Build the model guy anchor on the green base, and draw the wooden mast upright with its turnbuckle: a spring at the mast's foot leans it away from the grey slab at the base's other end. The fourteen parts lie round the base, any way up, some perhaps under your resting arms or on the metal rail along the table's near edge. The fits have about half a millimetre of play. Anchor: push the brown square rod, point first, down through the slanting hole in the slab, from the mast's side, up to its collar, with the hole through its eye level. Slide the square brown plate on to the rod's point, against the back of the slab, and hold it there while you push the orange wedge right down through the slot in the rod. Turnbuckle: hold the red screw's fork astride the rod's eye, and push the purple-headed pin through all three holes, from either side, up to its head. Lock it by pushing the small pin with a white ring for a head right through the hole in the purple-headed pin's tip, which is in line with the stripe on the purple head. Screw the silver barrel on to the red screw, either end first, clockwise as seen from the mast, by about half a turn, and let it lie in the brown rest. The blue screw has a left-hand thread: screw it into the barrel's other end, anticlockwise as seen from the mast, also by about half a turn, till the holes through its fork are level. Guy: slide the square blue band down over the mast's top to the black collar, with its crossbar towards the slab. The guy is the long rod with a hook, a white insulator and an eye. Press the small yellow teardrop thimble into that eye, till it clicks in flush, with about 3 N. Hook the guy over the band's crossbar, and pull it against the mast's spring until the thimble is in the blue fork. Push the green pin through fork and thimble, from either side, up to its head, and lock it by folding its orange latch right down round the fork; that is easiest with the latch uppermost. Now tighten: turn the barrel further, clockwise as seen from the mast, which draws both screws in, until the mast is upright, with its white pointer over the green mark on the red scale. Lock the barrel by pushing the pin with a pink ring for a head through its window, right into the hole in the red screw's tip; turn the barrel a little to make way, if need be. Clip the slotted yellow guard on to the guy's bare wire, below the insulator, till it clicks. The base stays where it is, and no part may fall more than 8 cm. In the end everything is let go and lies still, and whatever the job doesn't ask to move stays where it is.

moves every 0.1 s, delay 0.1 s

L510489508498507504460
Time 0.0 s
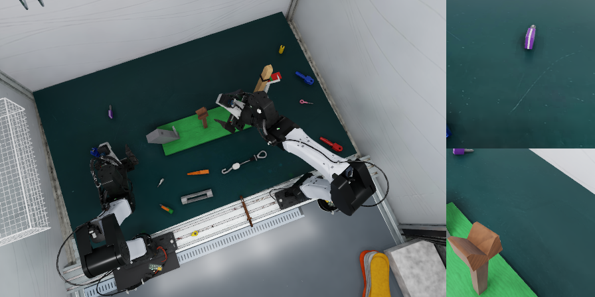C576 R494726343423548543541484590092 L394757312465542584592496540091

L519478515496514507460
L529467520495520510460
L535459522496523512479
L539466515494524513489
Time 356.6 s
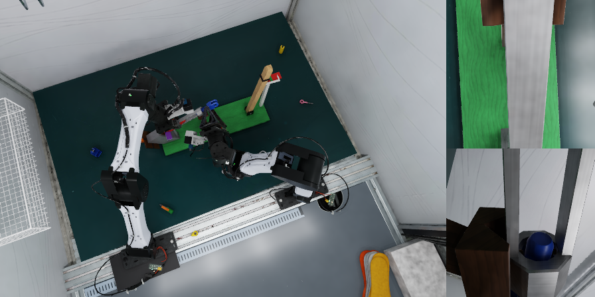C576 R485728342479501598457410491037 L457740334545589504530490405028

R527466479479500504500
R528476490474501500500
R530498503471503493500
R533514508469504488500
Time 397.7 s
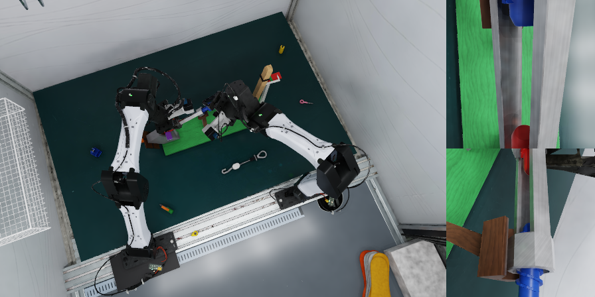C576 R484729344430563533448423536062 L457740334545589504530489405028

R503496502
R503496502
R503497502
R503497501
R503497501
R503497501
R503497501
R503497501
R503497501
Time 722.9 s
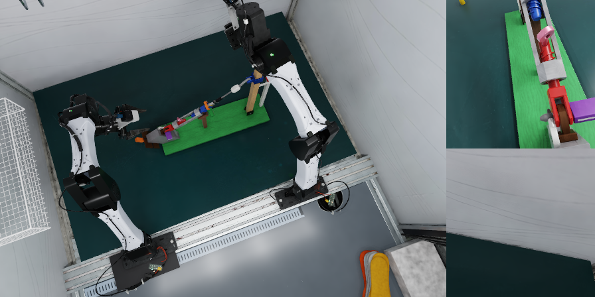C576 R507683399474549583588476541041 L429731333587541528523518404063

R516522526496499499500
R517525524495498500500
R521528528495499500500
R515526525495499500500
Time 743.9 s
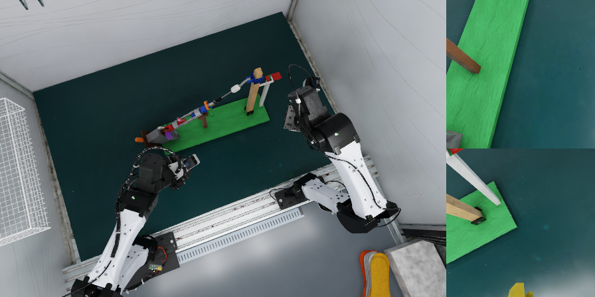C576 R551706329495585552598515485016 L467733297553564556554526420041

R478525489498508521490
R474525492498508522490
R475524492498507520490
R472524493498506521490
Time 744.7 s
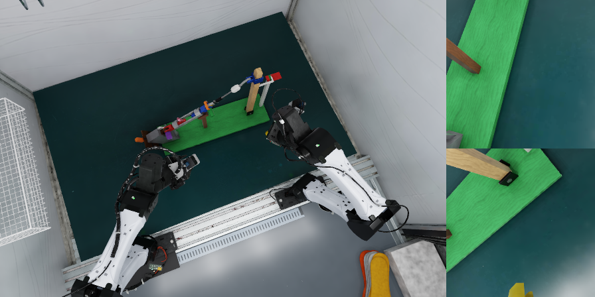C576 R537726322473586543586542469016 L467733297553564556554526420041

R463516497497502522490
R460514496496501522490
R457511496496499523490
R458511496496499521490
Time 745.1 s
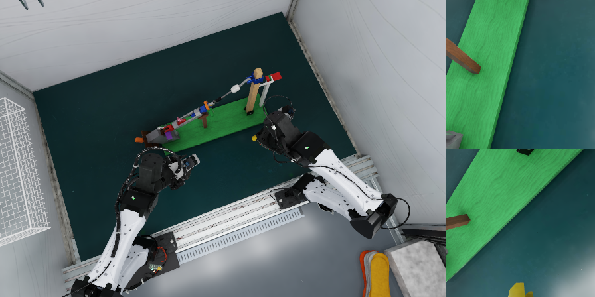C576 R526734320459583537577554465016 L467733297553564556554526420041

R456511495495497521490
R454508495495496522490
R456506495496496521490
R454502493496494521490
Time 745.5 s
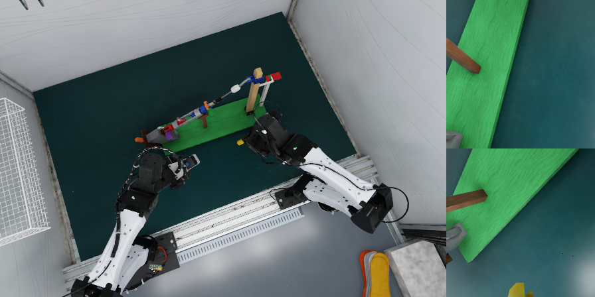C576 R514740318445578529568562461016 L467733297553564556554526420041

R452499491496493522490
R455497491497493521490
R455495489497491521490
R456492489498490521490
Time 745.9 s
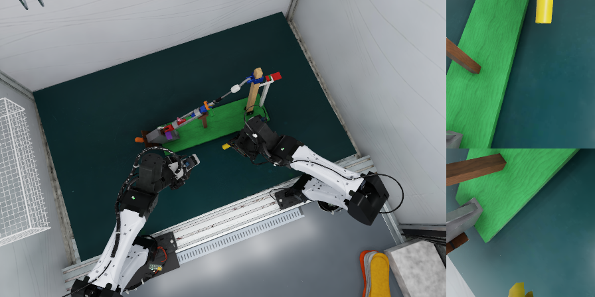C576 R501743315432571520561569460016 L467733297553564556554526420041

R459490489499490520490
R471490492500493516490
R476488492501493515490
R479488492501494513490
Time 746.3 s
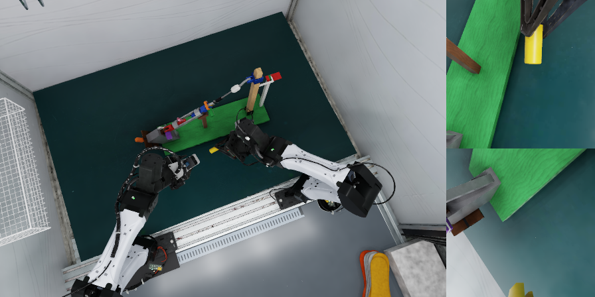C576 R490744312422562512554575462016 L467733297553564556554526420041

R480490491501493512490
R483492491501494510490
R487493492502495509490
R491493493502496508490
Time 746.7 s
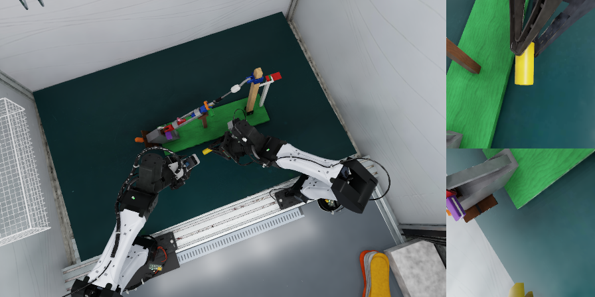C576 R484743311417556507550579463016 L467733297553564556554526420041

R493494494502496507490
R493495494501496507490
R492495493501496507490
R492496493501495506490
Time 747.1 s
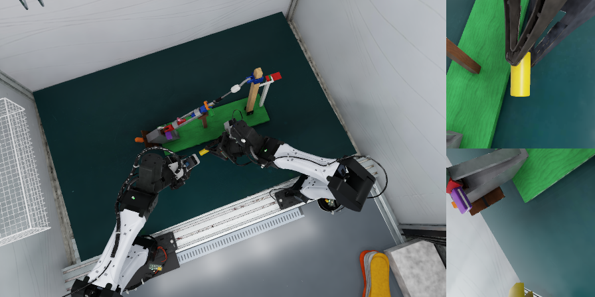C576 R482742310415552505547581464016 L467733297553564556554526420041

R495495494502496505490
R497495495502497505490
R499493496502498505490
R499494496502498504490
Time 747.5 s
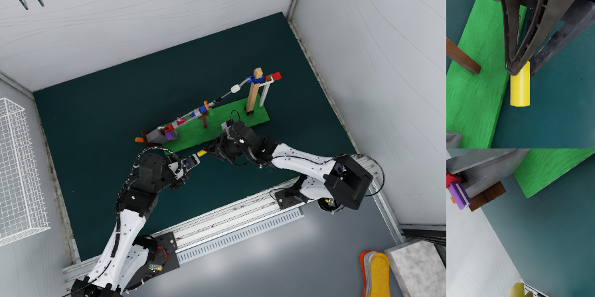C576 R480742309414551503546581465016 L467733297553564556554526420041

R500495496502498503490
R501496496502498503490
R501496496502498503490
R501496496502498503490
R501496496502498503490
R501496496502498503490
R501496497502499503490
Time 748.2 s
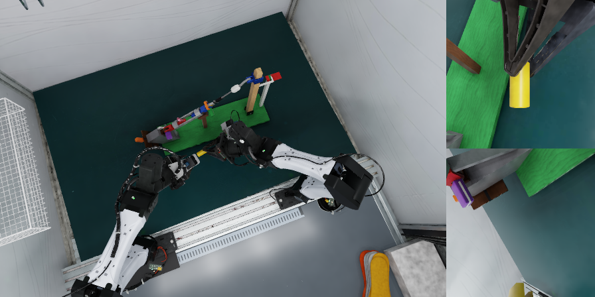C576 R480742309413550503546582465016 L467733297553564556554526420041

R500495498502499503490
R499493499502499503490
R499492500502499503490
R500493500
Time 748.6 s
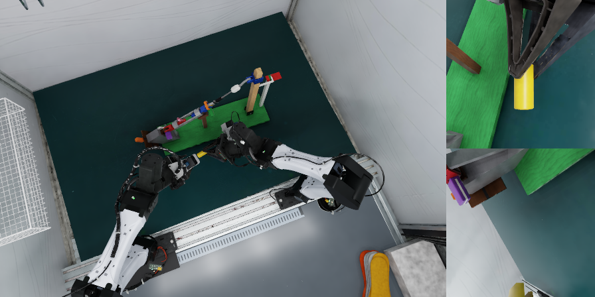C576 R480743308413549502546582466016 L467733297553564556554526420041

R500494500
R501494500
R501494500
R501494500
R501494500
R501495500
R501494500
R501495500
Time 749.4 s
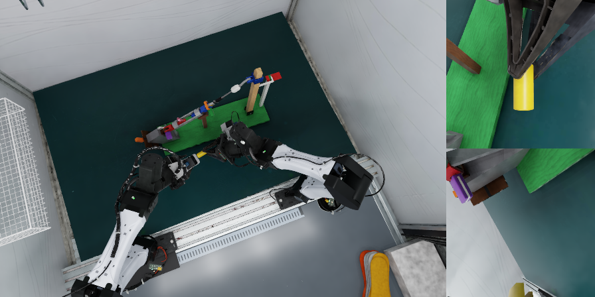C576 R480742308413548502545583466016 L467733297553564556554526420041

R500496500
R501497501
R501497501
R500497501
R500497501
R500497501
R501497501 L506503505500500499506
R501497501 L512506511499500499506
R501497501 L518510515
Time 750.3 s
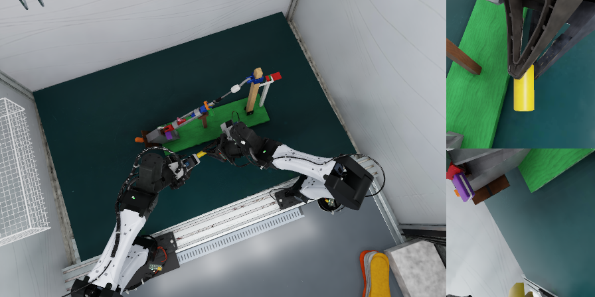C576 R480742308412548502545583466016 L468733297553564556553526420045

R501497501 L519511516
R501497500 L513507513
R501497501 L509504511
R501497501 L508504511
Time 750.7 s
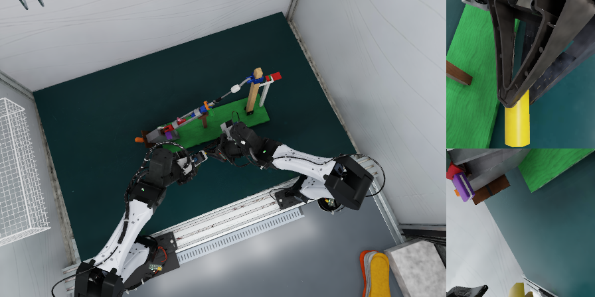C576 R480742308412548502545583466016 L473737301553565554552525418046

R501497501 L506503508
R501498501 L506506507
R500497501 L505505506
R501498501 L506506506
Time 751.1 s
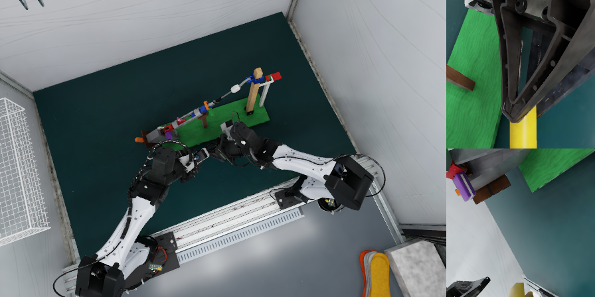C576 R480741308412548502545583466016 L475738303553564555553526419046

L506507506
L506507506
L506507506
L505505505
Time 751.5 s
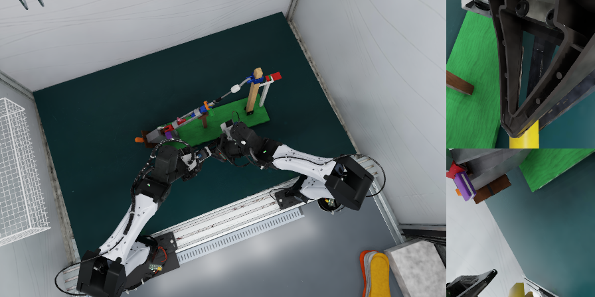C576 R480741308412548502544583467016 L476740305553564555553526419046

L503503504
L502502502
L502502501
L502502501
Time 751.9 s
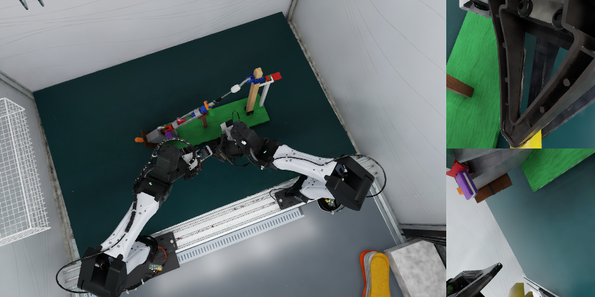C576 R480741308412547502544583467016 L477740305553564556553526419046

L502503501
L502503500
L502503500
L501503500
L501503500
L501503500
L501503500
L501503500
L501503500
L501503500
L501503500
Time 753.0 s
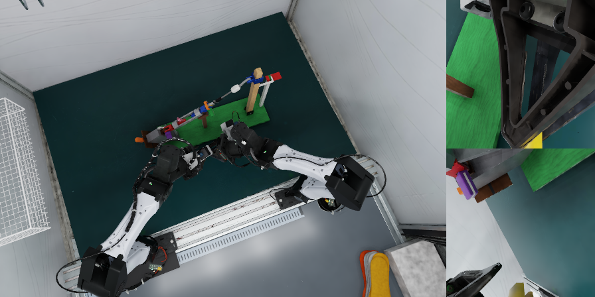C576 R480741308412547502544584467016 L477740306553564556554526420046

hold
hold
hold
hold
L500501500500500500460
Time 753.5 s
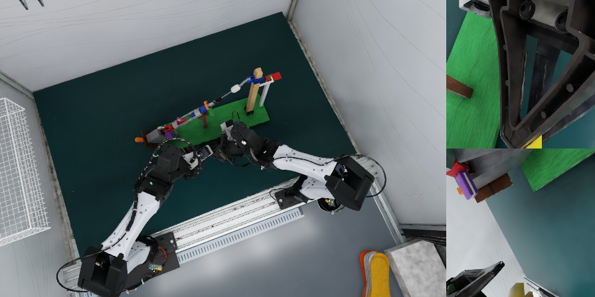C576 R480741308412547502544584467016 L477741306553564556554525420046

L500501500500500500460
L500501499500500500474
L499501500500500500485
L499501500500500500485
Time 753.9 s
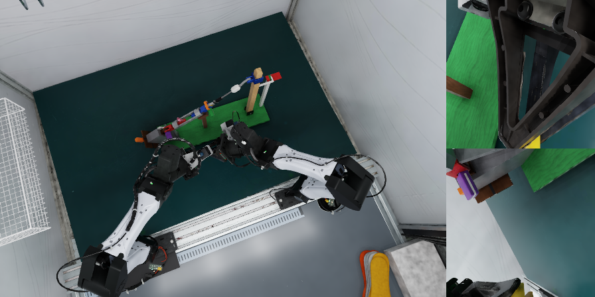C576 R480741308412547502544584467016 L477741306553564556554525420016

L499501500500500500485
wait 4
R500500499500500499516
R500500499500500499516
R500500500500500499514
L500502498
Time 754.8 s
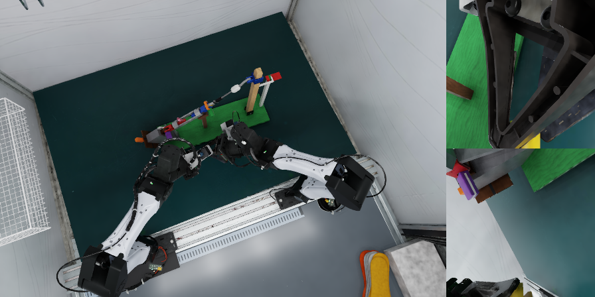C576 R480741308412547502544584467031 L477740306554563556554526420016

L500502498
L500502498
R513494500 L500502498
R526486499 L500502498
R537480498 L499502499
R531489498 L499502499
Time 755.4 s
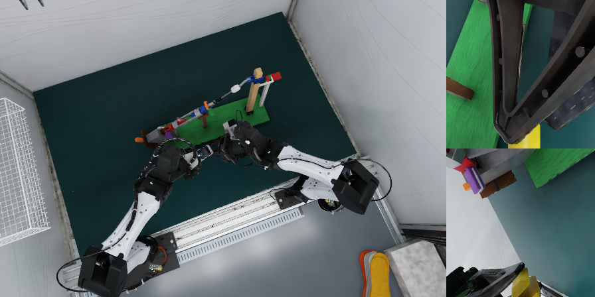C576 R484736308411546503542585468031 L477740306554563556554526420016

R529494499497504496500 L499502499
R529496502494509494500 L500502498
R530491506494512494500 L500502498
R531482511495516496500 L500502498
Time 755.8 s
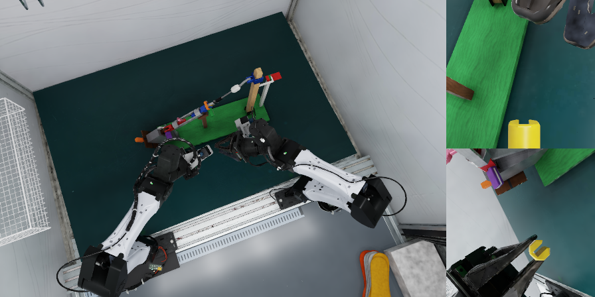C576 R493729308411545507540586467031 L477740306554563556554526420016

R530477516495519496500 L499502499
R527477517495520496500 L499502499
R531473520495523496500 L498481506500505494490
R536470522494526496500 L497459514501510488490
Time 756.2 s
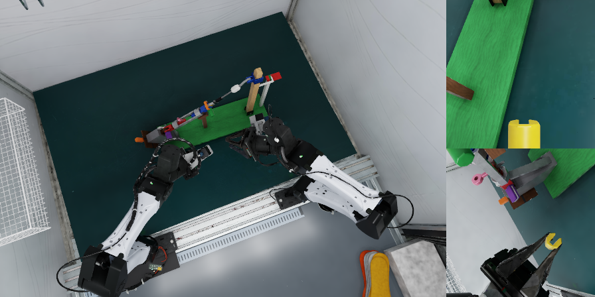C576 R501720311413545520535585461031 L477740306554563556554525419016

R534474521494525496500 L498446519501513485490
R529479517494522496500 L501444517501515486490
R525488514494518496500 L506454508498517488490
R519496512494514496500 L506474498495515492490
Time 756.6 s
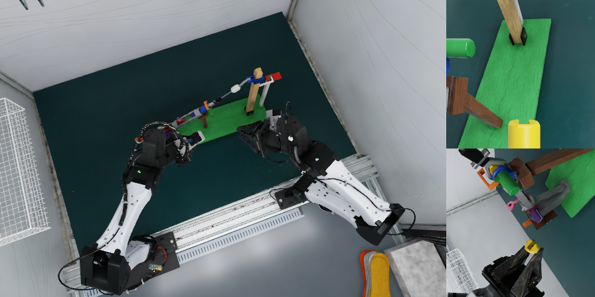C576 R509710316419546536527584453031 L475724315566552554551522417016

R515497510495512497500 L506478502493513492490
R512495508496510498500 L507476507491513492490
R512492508498509498500 L508469516491513491490
R510492508498508499500 L505476509493510493490
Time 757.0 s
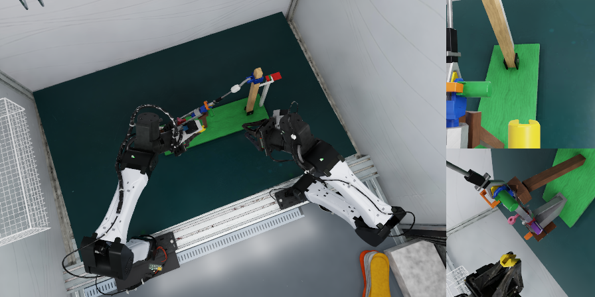C576 R513709318423549541525582448031 L476715321575549545543516411016

R507495507499506499500 L508482509493508493490
R505498505499505499500 L512485512492507493490
R504499505499505499500 L515482525492507492490
R503498505499504500500 L511487518493505494490
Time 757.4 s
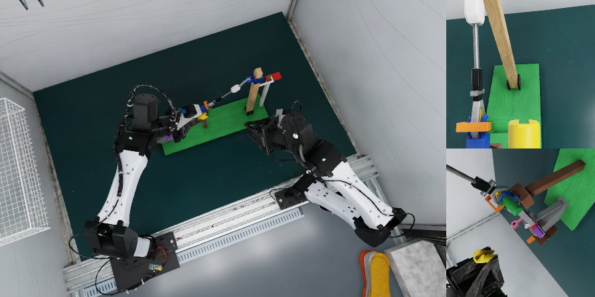C576 R515707319425550543524581447031 L479708329581545539538511408016

R503498505499504500500 L513490516493504494490
R502498504499504500500 L516491517493503493490
R502498504499504500500 L518488523495502493490
R502498504499504500500 L516492521495502494490
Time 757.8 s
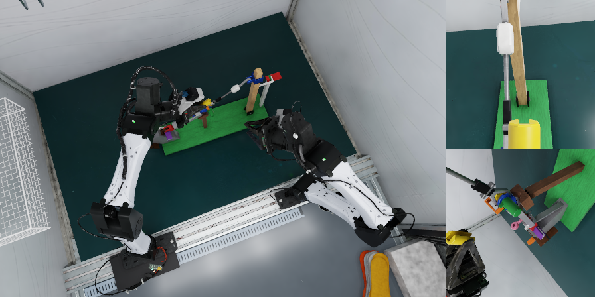C576 R515708319425550543523581446031 L482705339583541536537507407016

R503497505499503500500 L518495514496502494490
R502497504500503500500 L518496509497502495490
R502497504 L518497506498502496490
R502497504 L516496506499502496490
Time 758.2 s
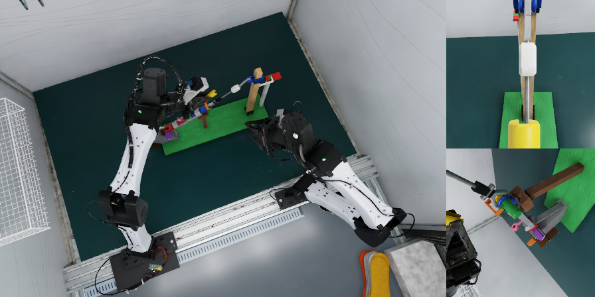C576 R515708319425550543523581446031 L486705345585539535537503407016

R502497503 L513497505499501497490
R501497503 L511499503
R501497503 L510500502
R501498504 L511500502
